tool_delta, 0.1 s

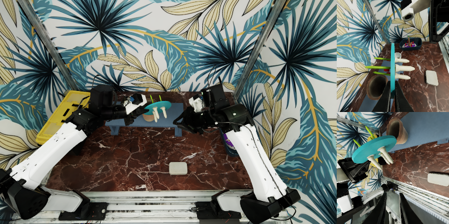R 49 530 364, -70 66 28, 67 74 -6, 25. L -83 532 436, 83 38 41, 30 32 -90, 6. Camera 882, 2 78 62, 100 -2 0

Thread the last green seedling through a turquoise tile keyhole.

R516499523496510500501 L498484495514501524494
